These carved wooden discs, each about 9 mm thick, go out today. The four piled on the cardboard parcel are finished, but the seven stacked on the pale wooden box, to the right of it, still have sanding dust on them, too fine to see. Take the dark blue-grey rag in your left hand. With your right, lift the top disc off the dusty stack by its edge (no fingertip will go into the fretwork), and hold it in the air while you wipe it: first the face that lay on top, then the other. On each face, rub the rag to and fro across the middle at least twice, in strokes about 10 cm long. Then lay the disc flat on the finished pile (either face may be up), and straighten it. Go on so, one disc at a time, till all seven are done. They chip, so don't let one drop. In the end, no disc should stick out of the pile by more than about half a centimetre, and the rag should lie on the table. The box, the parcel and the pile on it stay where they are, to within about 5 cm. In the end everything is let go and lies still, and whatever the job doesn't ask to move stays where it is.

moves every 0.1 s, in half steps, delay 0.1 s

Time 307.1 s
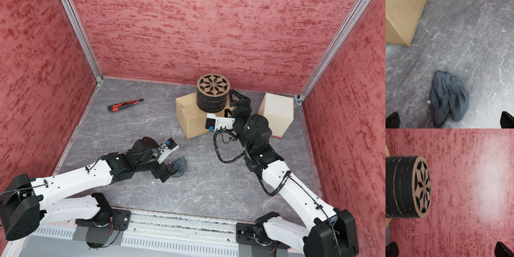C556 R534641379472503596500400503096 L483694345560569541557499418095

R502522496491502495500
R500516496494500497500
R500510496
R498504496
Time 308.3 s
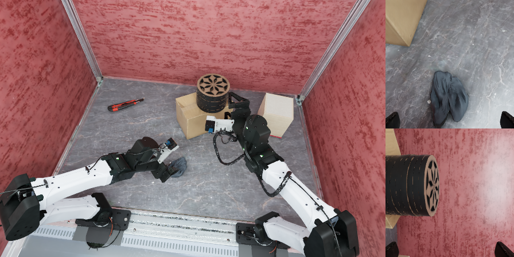C556 R534644378473508596498400508096 L483694345560569541557499418095

hold
hold
hold
hold
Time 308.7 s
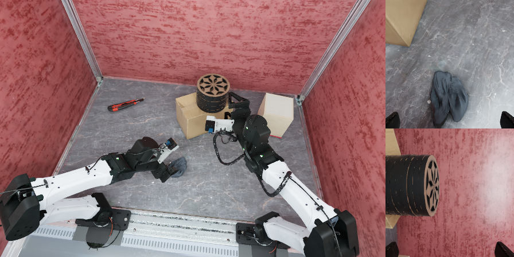C556 R534644378473508596498400508096 L483694345560569541557499418095

hold
hold
hold
hold
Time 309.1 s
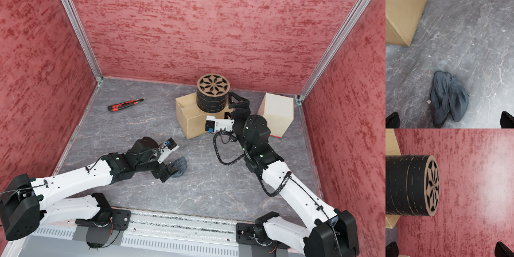C556 R534644378473508596498400508096 L483694345560569541557499418095

done
